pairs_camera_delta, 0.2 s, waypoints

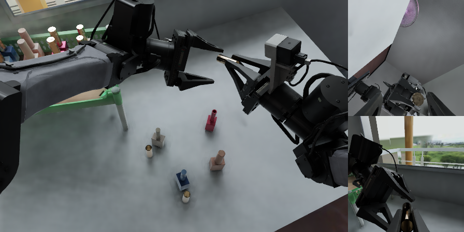R 117 -103 529, -68 -67 30, 73 -57 38, 16. L 78 -105 564, 97 14 21, 22 -88 -42, 63. Camera 627, 3 -50 -87

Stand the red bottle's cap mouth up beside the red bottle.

R: position x=+22 y=+64 z=+30 rotation rx=-11.3 ry=+9.9 rz=-20.4 grip=-16 | L: position x=-27 y=+43 z=-52 rotation rx=+25.9 ry=+2.3 rz=+12.5 grip=+1
